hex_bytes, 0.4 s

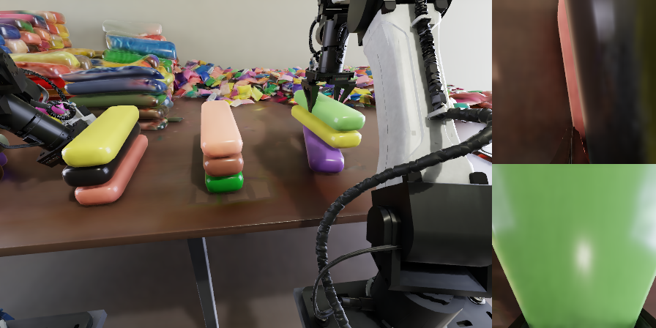R 206 162 574, 1 100 0, 98 -1 18, 70. L -339 243 428, 41 82 39, 89 -45 1, 1. Camera 265, -1 51 86, 100 1 0

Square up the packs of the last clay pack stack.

8068037FF8008008004DC7FC7FE804800800800FAB
